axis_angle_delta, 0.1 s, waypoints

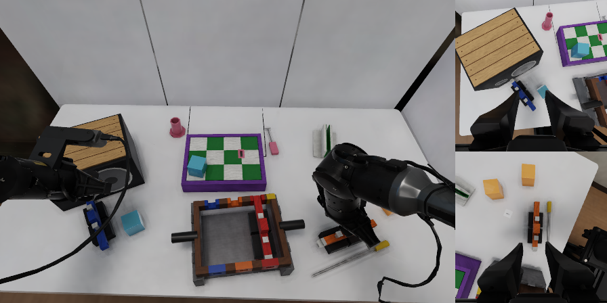R 223 -252 120, 6 -34 -94, -91 -40 9, 43. L 263 272 182, 45 -6 -89, -13 -99 0, 49. Camera 3 -16 637, 61 1 -79, 1 -100 0

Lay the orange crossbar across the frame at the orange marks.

right position: -0.4 -1.0 -0.6; rotation: -0.20 0.33 -0.92 3.6; gripper: 4.4
left position: 0.0 0.0 0.0; rotation: 0.34 -0.47 -0.81 0.4; gripper: 5.0
